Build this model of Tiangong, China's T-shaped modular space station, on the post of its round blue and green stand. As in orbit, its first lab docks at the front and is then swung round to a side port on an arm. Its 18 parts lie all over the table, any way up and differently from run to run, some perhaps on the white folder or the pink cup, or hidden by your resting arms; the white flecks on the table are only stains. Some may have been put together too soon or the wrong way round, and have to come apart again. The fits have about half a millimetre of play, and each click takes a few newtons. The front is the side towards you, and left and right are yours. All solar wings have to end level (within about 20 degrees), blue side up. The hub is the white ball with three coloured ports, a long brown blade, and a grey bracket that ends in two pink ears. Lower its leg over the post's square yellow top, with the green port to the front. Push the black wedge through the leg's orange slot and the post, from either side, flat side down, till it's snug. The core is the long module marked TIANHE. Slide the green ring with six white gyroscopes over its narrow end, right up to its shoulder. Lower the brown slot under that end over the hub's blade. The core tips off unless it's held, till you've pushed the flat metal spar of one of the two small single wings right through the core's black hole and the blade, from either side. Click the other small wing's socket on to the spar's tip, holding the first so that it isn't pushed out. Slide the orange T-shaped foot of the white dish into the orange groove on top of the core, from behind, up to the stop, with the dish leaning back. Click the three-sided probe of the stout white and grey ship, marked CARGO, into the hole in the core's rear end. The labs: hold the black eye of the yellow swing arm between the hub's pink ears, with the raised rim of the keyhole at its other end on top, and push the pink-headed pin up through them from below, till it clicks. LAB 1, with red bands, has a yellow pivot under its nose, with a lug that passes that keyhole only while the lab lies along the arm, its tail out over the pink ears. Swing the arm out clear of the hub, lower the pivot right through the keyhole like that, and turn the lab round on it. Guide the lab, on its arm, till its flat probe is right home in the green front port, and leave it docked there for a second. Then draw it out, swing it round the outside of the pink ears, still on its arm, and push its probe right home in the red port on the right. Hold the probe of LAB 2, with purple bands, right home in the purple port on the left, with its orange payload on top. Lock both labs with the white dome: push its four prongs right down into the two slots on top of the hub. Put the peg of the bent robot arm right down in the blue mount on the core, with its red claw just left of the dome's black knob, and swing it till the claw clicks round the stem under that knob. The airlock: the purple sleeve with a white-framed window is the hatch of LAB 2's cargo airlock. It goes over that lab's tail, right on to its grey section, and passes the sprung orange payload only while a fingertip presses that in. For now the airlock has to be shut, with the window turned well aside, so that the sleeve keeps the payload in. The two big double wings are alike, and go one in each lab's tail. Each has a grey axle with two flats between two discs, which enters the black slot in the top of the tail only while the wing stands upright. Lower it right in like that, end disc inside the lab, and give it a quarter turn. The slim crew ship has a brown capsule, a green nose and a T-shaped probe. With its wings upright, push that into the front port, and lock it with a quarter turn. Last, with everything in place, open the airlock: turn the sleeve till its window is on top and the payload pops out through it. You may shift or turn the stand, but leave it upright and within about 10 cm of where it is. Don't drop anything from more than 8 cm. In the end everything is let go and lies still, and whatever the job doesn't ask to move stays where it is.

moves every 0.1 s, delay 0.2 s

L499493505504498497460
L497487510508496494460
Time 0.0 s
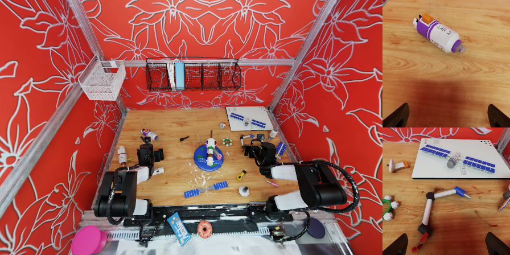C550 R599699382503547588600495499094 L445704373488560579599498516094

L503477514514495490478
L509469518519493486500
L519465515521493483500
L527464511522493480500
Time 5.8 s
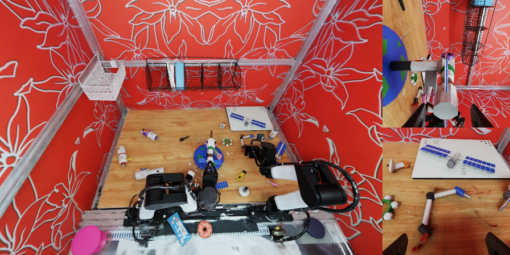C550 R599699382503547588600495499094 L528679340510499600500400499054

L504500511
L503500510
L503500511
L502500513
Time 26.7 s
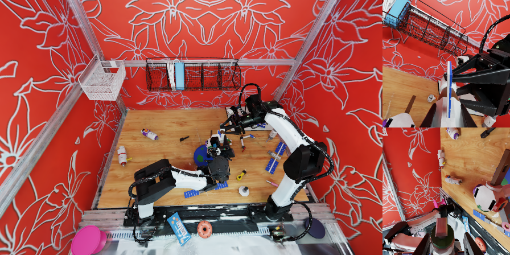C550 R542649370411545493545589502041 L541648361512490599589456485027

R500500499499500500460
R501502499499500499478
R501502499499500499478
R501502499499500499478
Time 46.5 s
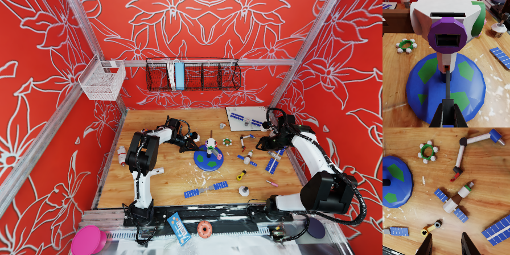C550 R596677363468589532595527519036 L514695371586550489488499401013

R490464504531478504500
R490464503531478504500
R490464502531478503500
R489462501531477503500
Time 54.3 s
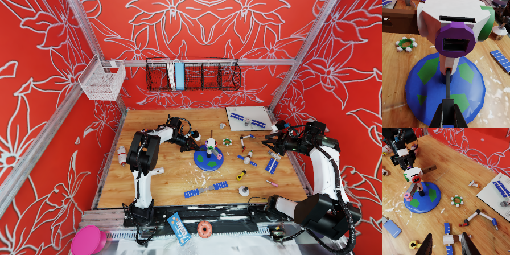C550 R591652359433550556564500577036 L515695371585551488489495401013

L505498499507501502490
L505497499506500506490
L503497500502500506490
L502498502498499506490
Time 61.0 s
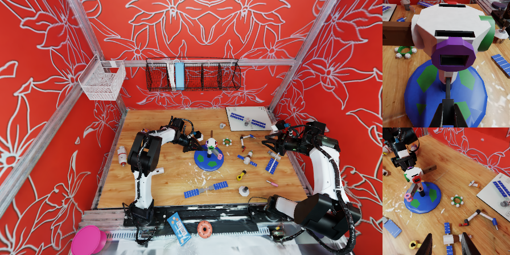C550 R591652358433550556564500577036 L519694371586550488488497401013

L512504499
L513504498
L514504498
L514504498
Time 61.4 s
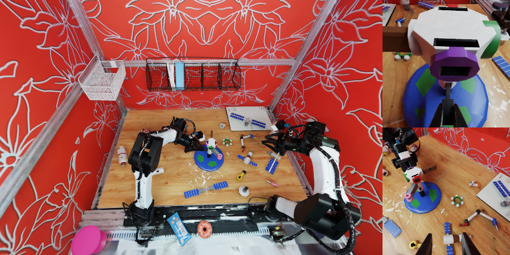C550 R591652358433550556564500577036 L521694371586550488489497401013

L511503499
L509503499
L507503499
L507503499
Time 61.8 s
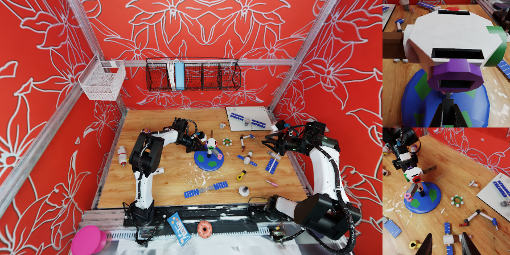C550 R591652358433550556564500577036 L523694370586550489489497401013

L507503499
L507503500
L506503500
L504503500
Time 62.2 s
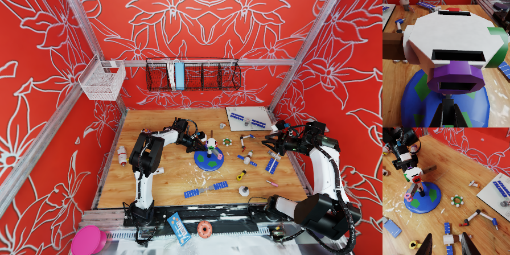C550 R591652358433550556564500577036 L524695370586550489489497401013

L502502500
L500502501
L500502501
L499502501
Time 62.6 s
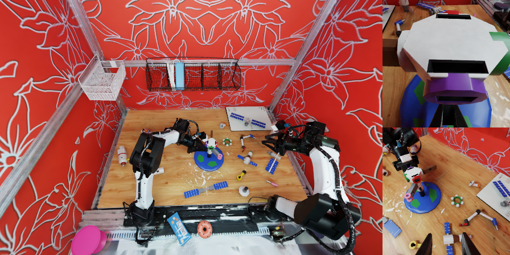C550 R591652358433550556564500577036 L525695370586550489489497401013

L501502500499500498490
L502502499499499495490
L502501498501499496490
L502500499504499499490
L501500499503499504490
L501499499502499507490
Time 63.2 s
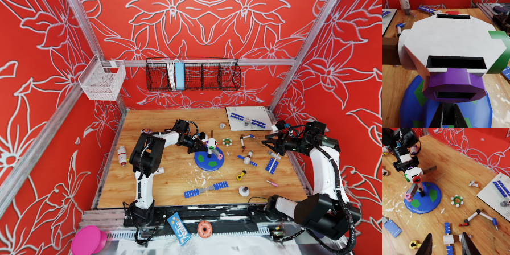C550 R591652358433550556564500577036 L525695370588547489489498401013

L499499501499499507490
L498499502497498508490
L498500502496499505490
L498501502496499501490
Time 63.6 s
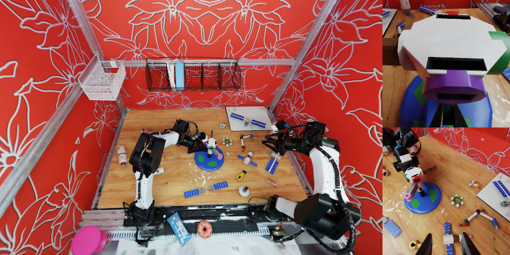C550 R591652358433550556564500577036 L525695370587548489489497401013

L498501502498499498490
L498501502500499496490
L499501500500500498490
L501500499501500501490
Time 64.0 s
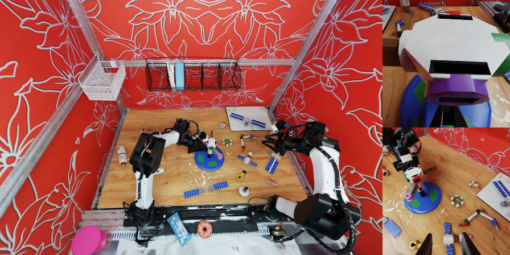C550 R591652358433550556564500577036 L526695370587549489490496401013

hold
hold
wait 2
R492509495500496499518 L499500501500500501490
R483518490499491497518 L497499503500499500490
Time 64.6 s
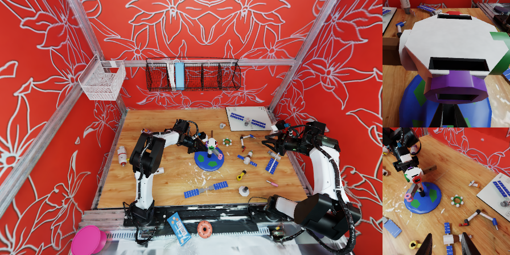C550 R591652358433550556564500577036 L526695370587548489490497401013

R475527485500486496510 L497499503500499500514
R472530484501483494500 L497499502500499500512
R477528485502484494500 L497499502500499500510
R478528486503484493500 L491507507500496505500
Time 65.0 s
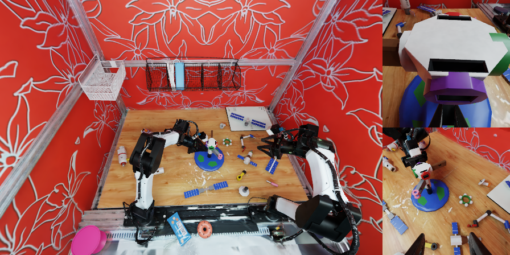C550 R586658355429551548557503582053 L526694369588545488488497401019

R477529487504484492500 L488509509500495506500
R478528487504485492500 L488509509500495506500
R478528488504485492500 L483506509500495506500
R478528489504484492500 L480503508500496506500
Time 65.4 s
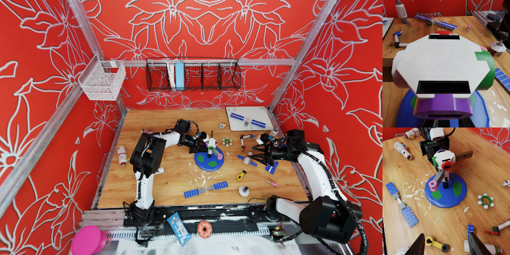C550 R577668348423555534542502591053 L528692369589542486486498401024

R479528490504485493500 L477501508501496506500
R479529489504485493500 L473496506502497505500
R479531489503485493500 L471491504503498504500
R479529491503486494500 L471490502503498504500
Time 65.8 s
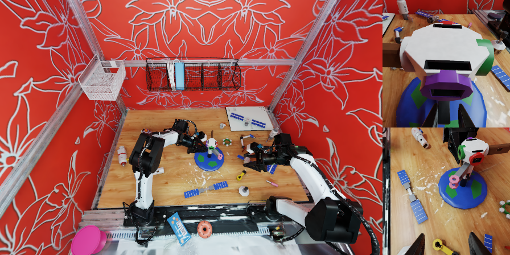C550 R569676342422558521526501597053 L524693369589544487488495401024

R478530491503486494500 L469492491502497504500
R478532491503485494500 L467495479502497504500
R479530492503486494500 L468500472501497504500
R479529493503487495500 L468505467500497504525
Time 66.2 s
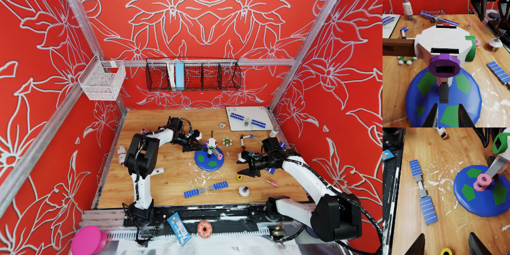C550 R562685336422562507509500600053 L517689369589544490489498401024

R479527494504488495500 L469510465499497505525
R478528493503488495500 L468512461499496505514
R484521497503492496500 L475511471499497505500
R484522497503492496500 L475510471499496505500
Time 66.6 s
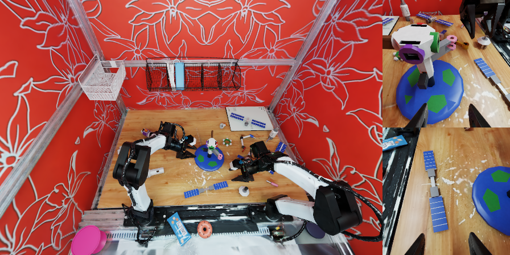C550 R555694331425565494492500600053 L510686358590544492492500400049

R483523496503491496500 L474511470499496505500
R480527492502489496500 L470514463498496505500
R484523494502491496500 L475512469498497505500
R490513500503495498500 L478512473498497505500
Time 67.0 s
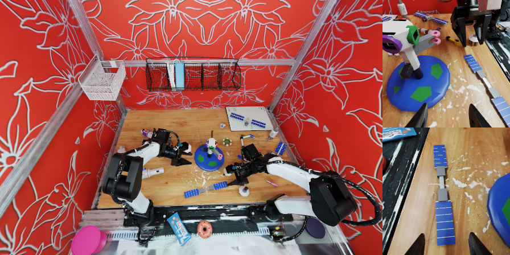C550 R549701327428568485480500598053 L503686348590544496495501400049

R495506505503499499500 L481514474497498505500
R498503505 L481515474496497505500
R499503504 L483514477496498504500
R499504503 L485514480496498504500
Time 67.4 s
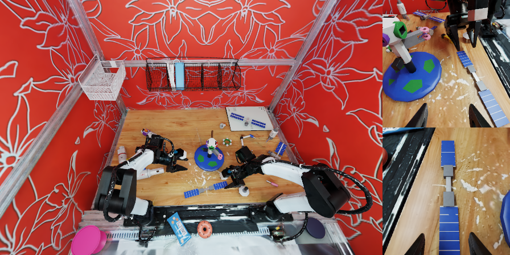C550 R546705325430569481474500597053 L499686341590544499497504400049

R499504502 L487514483495498504500
R499503502 L488513484495498505500
L489512485495499505500
L489513485495499504500
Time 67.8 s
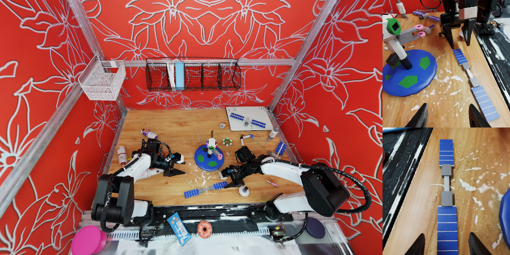C550 R546705326430570482475500597053 L496686337590544501498505400049

L489514484495498504500
L490514486494498504500
L492512489495499504500
L493512492495499504500
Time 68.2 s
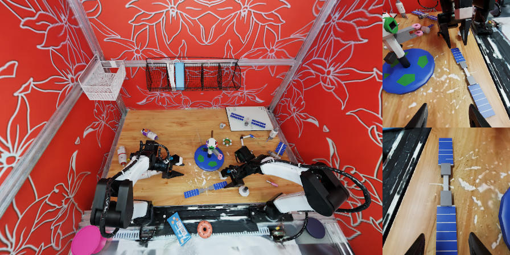C550 R546706326431570482475499597053 L494686334590544501499505400049

L493512493494499504500
L493512493494499504500
L494512493494499504500
L495512494495499504500
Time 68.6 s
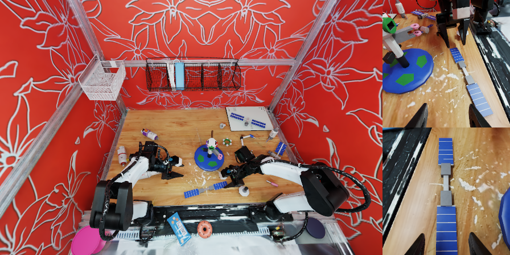C550 R546706326431570482475499597053 L494686333590544501499505400049

L496511495496499504500
L497508498497499504500
L497506500499499503500
L498504501
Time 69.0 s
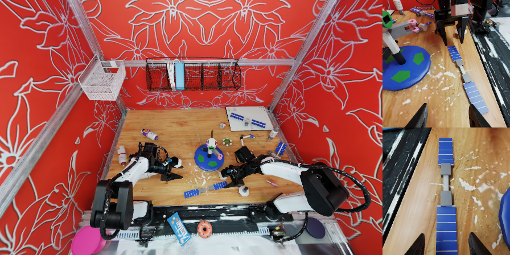C550 R546706326431570482475499597053 L493688332589545500499502400049

L499502501
hold
hold
hold
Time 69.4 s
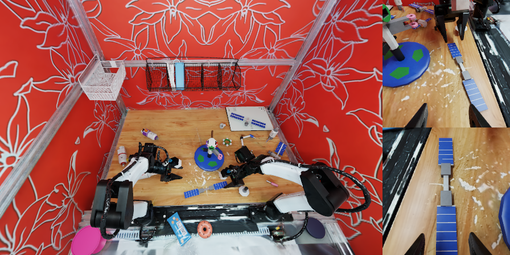C550 R546706326431570482475499597053 L493689332588547500500501400049

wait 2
R493507498
R487512497
R486514498
R488514500
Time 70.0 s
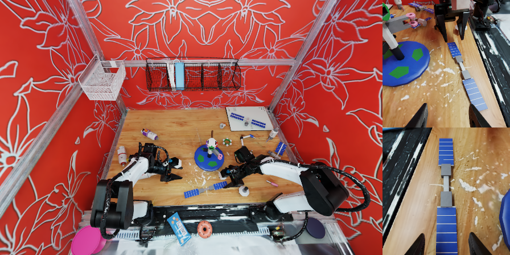C550 R545706325431570482474500597053 L492689332588547500500501400049

R489511504
R490510503
R493507503502502501500
R494506504
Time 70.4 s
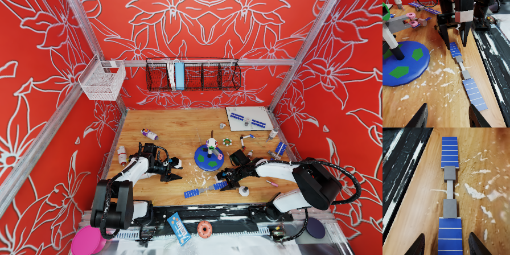C550 R541711324432570480473501596053 L492689332588547500500500400049

R494506503
R494507502
R494508501
R495507502
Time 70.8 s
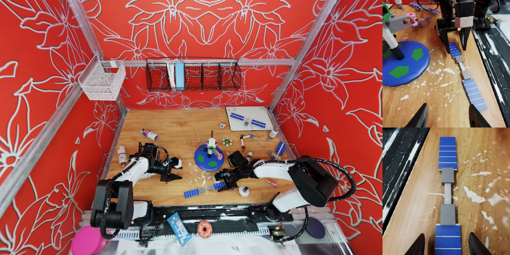C550 R539712324431570481473500596053 L492689332588547500500500400049

R497504502
R498502503
R499501503
R500501502
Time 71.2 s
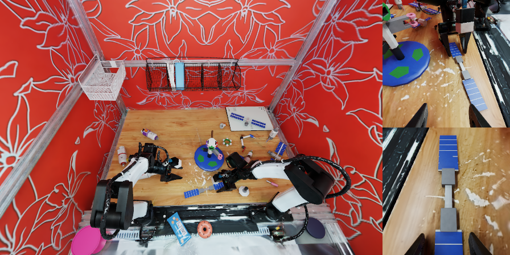C550 R537714323431570481474501596053 L492689332588547500500501400049

R501502501
R501502501
hold
hold
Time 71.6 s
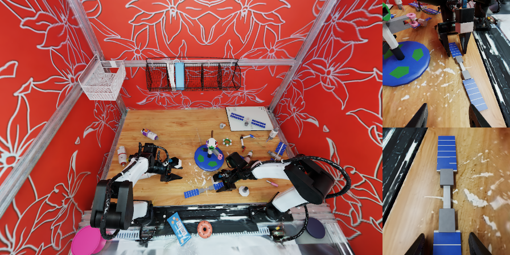C550 R537714324431570481474500597053 L492689332588547500500501400049

hold
R500500500500500500460
R500500500500500500460
R500500500500500500465
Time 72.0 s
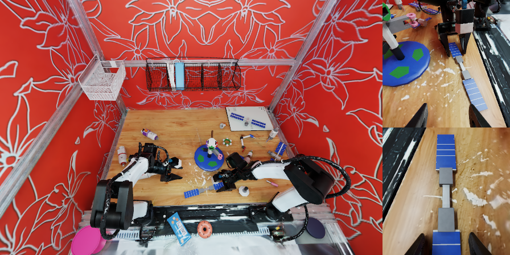C550 R537714324431570482474499597045 L492689332588547500500501400049

R500500500500499500471
R500500500500499500471
R500500500500500500471
hold
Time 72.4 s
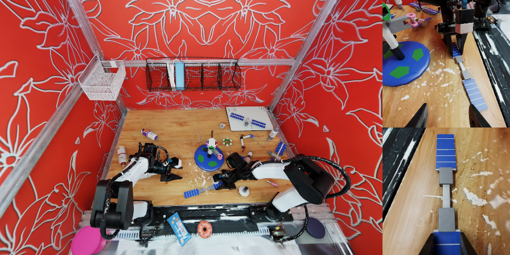C550 R537715324431570482475499597031 L492689332588547500500501400049

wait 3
R500491503500503500490 L509509500500501501500
R500483507500505500490 L516517500
R500483507500505500490 L515516501
R499479512500509501490 L515515506
R498480515500511501490 L514513510501497501500
R498479516500512500490 L515515508
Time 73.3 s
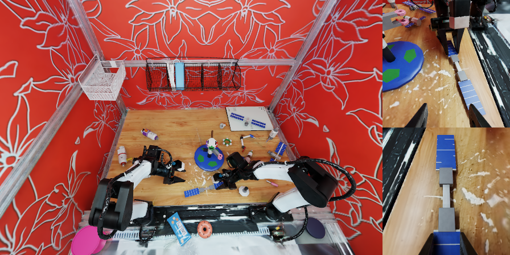C550 R538713324431570484477500597031 L496693330588547498498499400049

R498481515500510501490 L510513509500497502500
R498482516500510501490 L505508510501497502500
R498484515500510501490 L502505510502497502500
R498484515501510501490 L501505507502498502500
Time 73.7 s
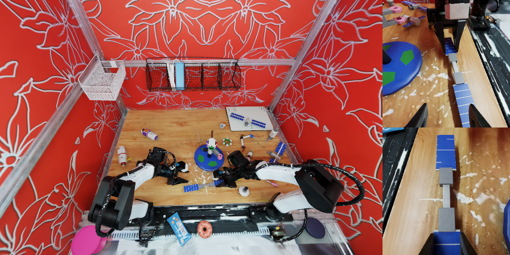C550 R537709326430571489485501599031 L501696330589546497498498400049

R497482516502510502490 L500505505501499503500
R497482517502510502490 L500505504501499503500
R496481517502509502490 L500504504
R496483515502507502490 L500502503
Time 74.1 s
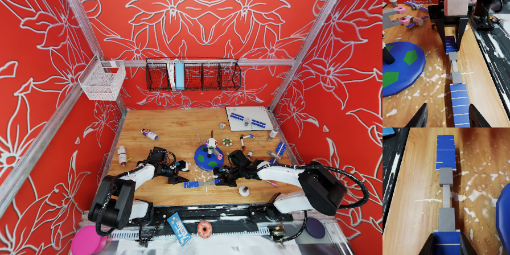C550 R538708328431572493493502600031 L501696331589546499499499400049

R496485513503505503490 L500501503
R497487510503504503490
R497487509503503503490
R497487509503503503490
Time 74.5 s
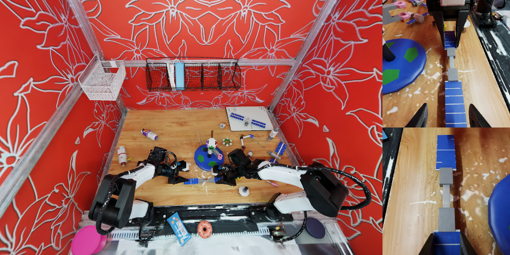C550 R538707330431572496498503600031 L501697332588548500500500400049

R497488509503502503490 L500498501
R497489508503502503490 L500498501
R497492507502501502490
R498495504 L500498501
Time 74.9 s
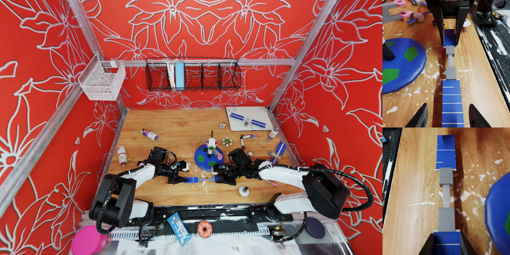C550 R537705331430571498500502600031 L501697332588548500500499400049

R499497503
hold
hold
hold
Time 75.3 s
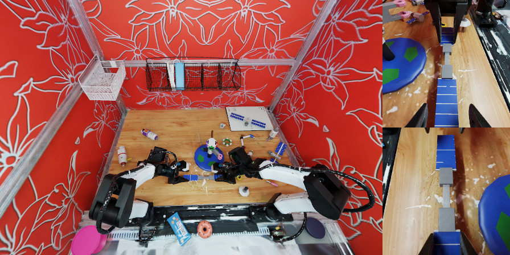C550 R537703332429570500501501600031 L501697332588548500500499400049

hold
hold
hold
L509505499
